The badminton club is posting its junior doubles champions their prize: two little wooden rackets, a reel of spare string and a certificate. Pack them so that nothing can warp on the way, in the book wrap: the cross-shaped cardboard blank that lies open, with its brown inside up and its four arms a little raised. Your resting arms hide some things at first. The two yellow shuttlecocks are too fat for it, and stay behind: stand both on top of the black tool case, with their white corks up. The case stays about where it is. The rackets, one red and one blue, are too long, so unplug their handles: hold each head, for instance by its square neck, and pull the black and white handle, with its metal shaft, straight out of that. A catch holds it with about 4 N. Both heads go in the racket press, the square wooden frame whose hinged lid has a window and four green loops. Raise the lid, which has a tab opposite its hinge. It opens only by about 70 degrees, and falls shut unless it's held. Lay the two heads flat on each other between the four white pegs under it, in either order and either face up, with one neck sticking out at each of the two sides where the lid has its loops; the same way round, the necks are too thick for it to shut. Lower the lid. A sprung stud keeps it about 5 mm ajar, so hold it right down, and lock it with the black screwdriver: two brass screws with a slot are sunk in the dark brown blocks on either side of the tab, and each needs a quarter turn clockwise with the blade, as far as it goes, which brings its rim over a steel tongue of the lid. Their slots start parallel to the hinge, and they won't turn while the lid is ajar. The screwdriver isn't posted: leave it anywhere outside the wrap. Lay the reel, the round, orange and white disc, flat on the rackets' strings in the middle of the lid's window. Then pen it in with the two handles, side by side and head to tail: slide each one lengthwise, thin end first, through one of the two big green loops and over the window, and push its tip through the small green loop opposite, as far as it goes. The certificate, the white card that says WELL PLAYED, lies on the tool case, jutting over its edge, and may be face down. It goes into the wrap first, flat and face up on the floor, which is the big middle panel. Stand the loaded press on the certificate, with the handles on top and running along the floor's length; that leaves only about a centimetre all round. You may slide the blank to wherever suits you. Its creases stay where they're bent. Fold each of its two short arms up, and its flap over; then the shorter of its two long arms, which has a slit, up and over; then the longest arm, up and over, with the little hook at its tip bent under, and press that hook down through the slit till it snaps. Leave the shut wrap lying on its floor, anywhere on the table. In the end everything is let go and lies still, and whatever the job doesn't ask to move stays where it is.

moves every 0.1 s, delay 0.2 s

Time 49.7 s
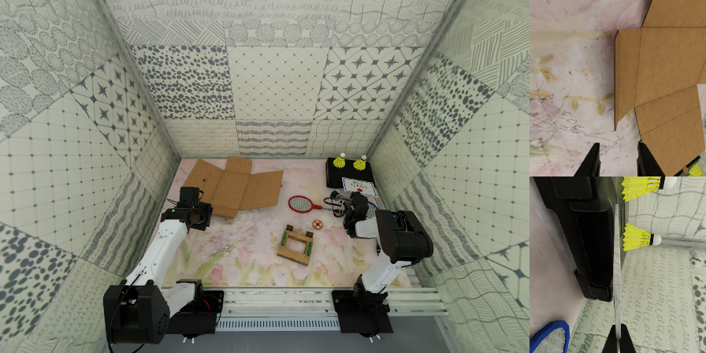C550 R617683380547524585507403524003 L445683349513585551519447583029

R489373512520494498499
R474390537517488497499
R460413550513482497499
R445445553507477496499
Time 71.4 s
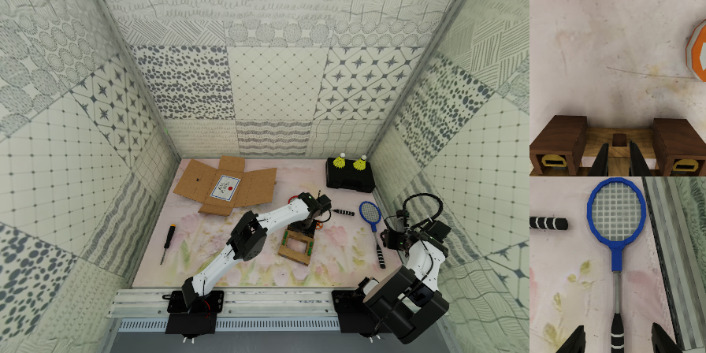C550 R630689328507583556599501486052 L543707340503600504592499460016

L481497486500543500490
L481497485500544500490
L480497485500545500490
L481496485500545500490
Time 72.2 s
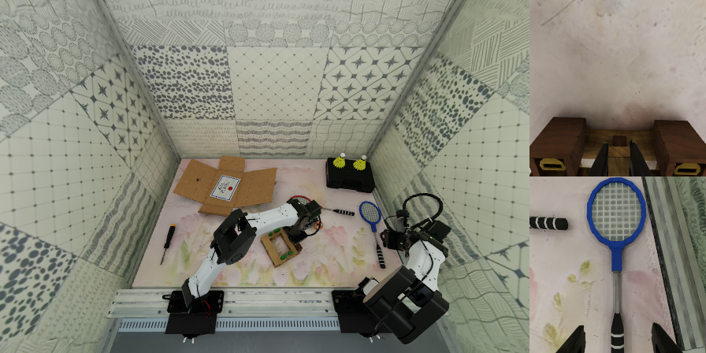C550 R630689328507583556599501486052 L532707332505600501537499407016

L479495482499545499490
L480495481499545499490
L479495481498545499490
L480495481498545499490
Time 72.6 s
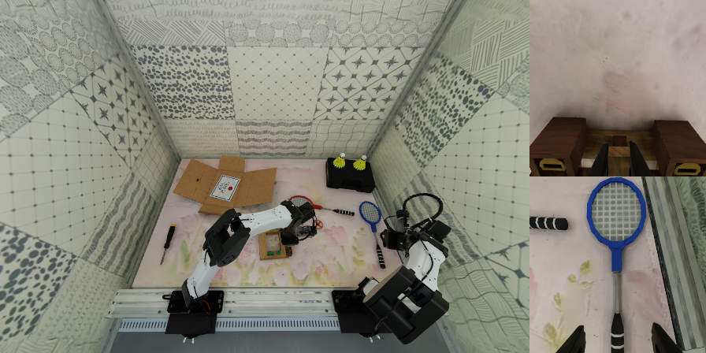C550 R630689328507583556599501486052 L527707329504600499497499400016

L479495480498545499490
L479495479497546499490
L479495478497546499490
L479496478497545499490
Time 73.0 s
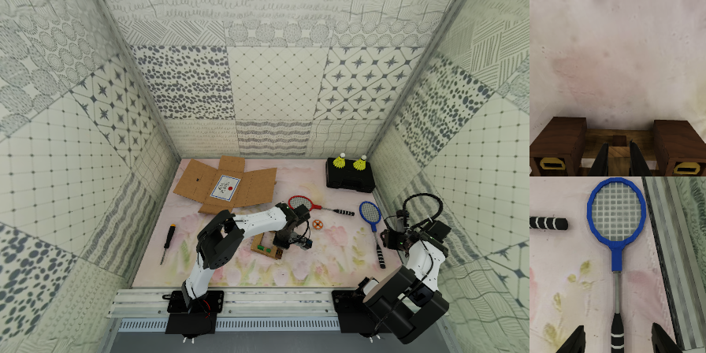C550 R630689328507583556599501486052 L521707326502600498457499410016

L478497476496545499490
L478497476496545499490
L478497476495545500490
L478497475495545500490
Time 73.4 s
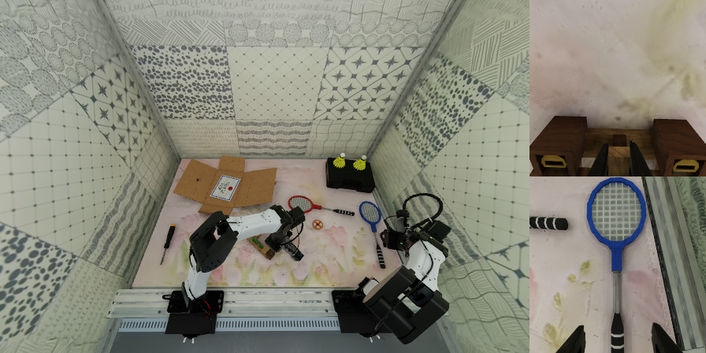C550 R630689328507583556599501486052 L516707323501600497424499435016

L477497474495545500490
L479497475495538500490
L482497476495532501490
L487497480495522501490
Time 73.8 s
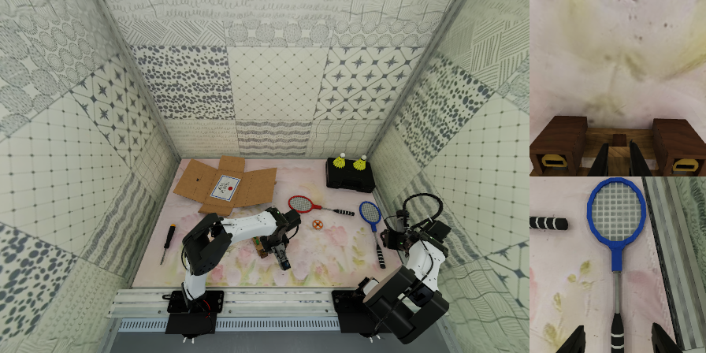C550 R630689328507583556599501486052 L511707320499600497405498469016

L490497482495514501490
L491497483495509501490
L491497483495506501490
L491497483495504501490
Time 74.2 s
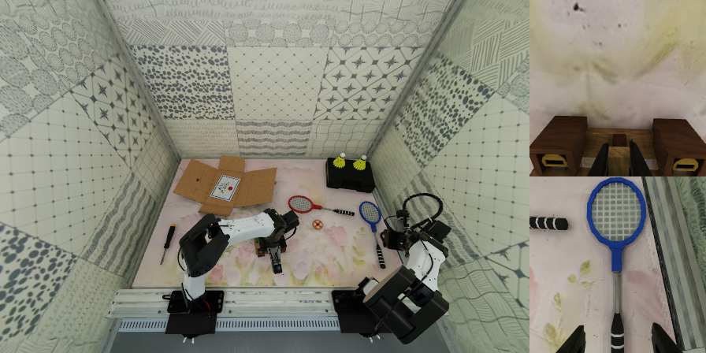C550 R630689328507583556599501486052 L510707319499600497401498483016

L491497483495504501490
L492497485496503501490
L496497490497501500490
L499498496
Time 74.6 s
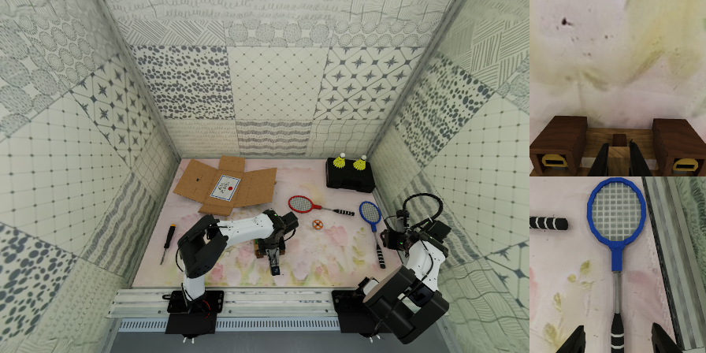C550 R630689328507583556599501486052 L508707316498600494401497487016

L501498500
L502499501
L502499502
L502499502
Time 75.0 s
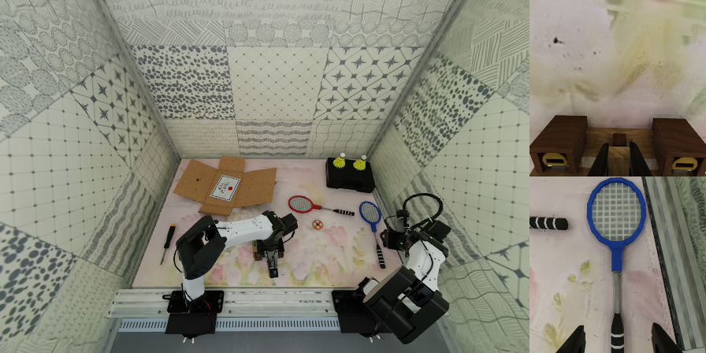C550 R630689328507583556599501486052 L507706314497600492401496488016

L502499502
L502499502
L502499503
L502500503
L502500502
L502500502
L502500502
L502500503
L502500502
L502500502
L502500502
L502500502
L502500502501500500517
L501500501501500500517
L500500501500500500514
L499500501
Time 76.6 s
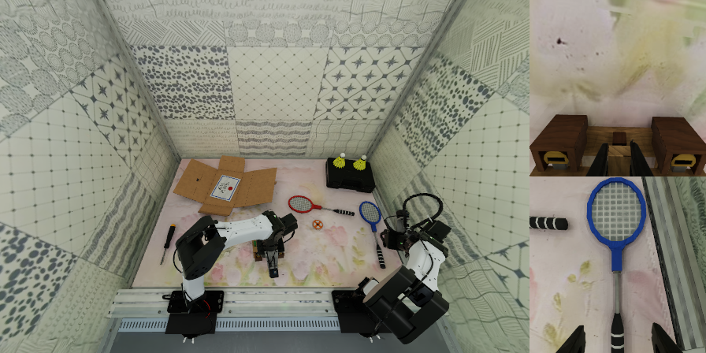C550 R630689328507583556599501486052 L508706314498600492401497487030

L499500501
hold
L500497500
L500495500
L500482500
L498469499500499501500
L498465499503490503507
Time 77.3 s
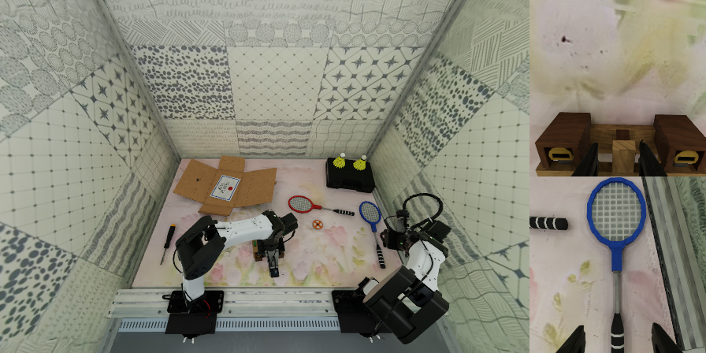C550 R630689328507583556599501486052 L508705315499600493401498487031

L497467498505481506507
L494481495507469510500
L492493492509460512500
L490500493511454512500
